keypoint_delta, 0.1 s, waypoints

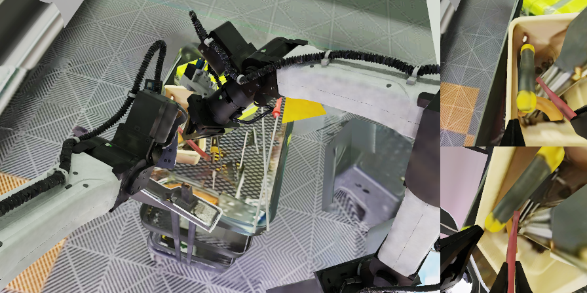R 9 540 311, -54 83 -13, 75 55 37, 8. L -59 548 302, 5 76 64, 100 0 -7, 0. Camera 639, 12 88 47, 99 -13 0

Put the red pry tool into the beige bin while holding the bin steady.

R499498499507506511496497505 L499502499496500501505500500
